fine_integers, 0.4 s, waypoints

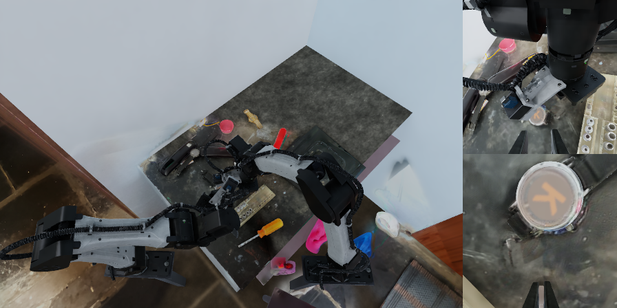R 271 -10 14, -3 21 -98, 99 16 0, 5. L 190 46 160, 82 -24 -52, -42 -87 -27, 20. Camera -107 -3 936, 49 3 -87, 3 -100 -2
27093,-983,1393,-19290,-22672,-2051,511,18973,4584,16046,-26009,8057,-15342,2045

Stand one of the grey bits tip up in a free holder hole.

26702,-1222,4321,-19829,-22006,-1658,0,20119,3949,15682,-26189,7876,-15580,1970
